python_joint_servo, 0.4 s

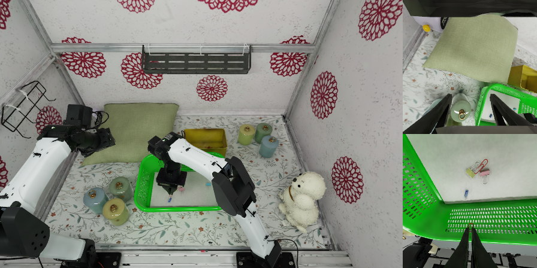R joints 50 124 112 -82 -16 57, 223 34 114, -24 11 -97, -15 -99 -7, 6. L joints -2 84 80 -55 0 -26, 362 292 234, 55 -2 -84, 33 -91 24, 70. Camera -143 -77 861, 67 0 -75, 0 -100 1
right.servo_j([0.875, 2.173, 1.950, -1.425, -0.278, 1.000])
right.gripper.move(0.006)
left.servo_j([-0.039, 1.460, 1.398, -0.957, -0.004, -0.452])
left.gripper.move(0.070)

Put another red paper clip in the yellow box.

right.servo_j([0.877, 2.154, 1.950, -1.416, -0.278, 0.997])
right.gripper.move(0.000)
